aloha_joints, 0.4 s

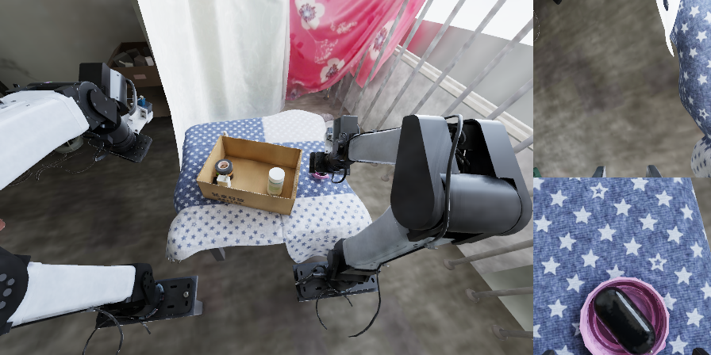R joints -10 88 43 -15 0 0, 341 -289 62, 49 -8 -87, -17 -99 0, 81. L joints 1 79 66 -50 -15 24, 329 281 192, 43 28 -86, -23 -89 -40, 27. Camera -65 -17 580, 59 -10 -80, -11 -99 4
[0.016, 1.379, 1.148, -0.872, -0.268, 0.412, 0.28, -0.175, 1.544, 0.744, -0.259, -0.003, -0.008, 0.86]

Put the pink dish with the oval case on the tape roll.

[0.016, 1.379, 1.148, -0.872, -0.268, 0.412, 0.28, -0.176, 1.638, 0.728, -0.150, 0.004, -0.010, 0.87]
